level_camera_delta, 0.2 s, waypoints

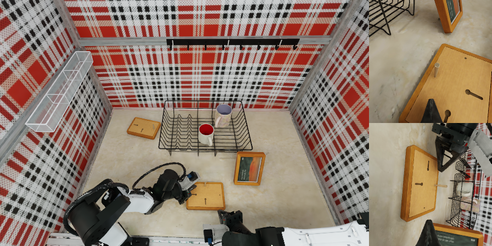R 120 779 203, -40 56 72, -7 -80 59, 0. L 23 837 325, 76 55 35, 42 -1 -91, 0. Camera 887, -2 77 64, 100 2 0

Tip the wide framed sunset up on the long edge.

R494488503501503510500 L514479501505505492500
